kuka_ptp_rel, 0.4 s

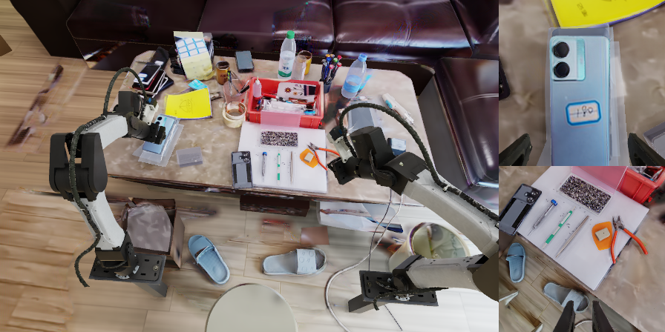R joints 37 75 63 -38 2 2, 289 -187 207, 53 36 -77, 57 -82 0, 17. L joints 5 107 72 -24 6 15, 454 419 84, 51 -6 -86, -20 -98 -5, 86. Camera -198 31 944, 53 3 -85, 7 -100 1

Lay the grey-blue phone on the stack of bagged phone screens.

R: GRIP(16.5)
L: PTP_REL {A1 0.17, A2 -8.99, A3 -1.07, A4 -7.86, A5 0.19, A6 0.12}
L: GRIP(86.6)
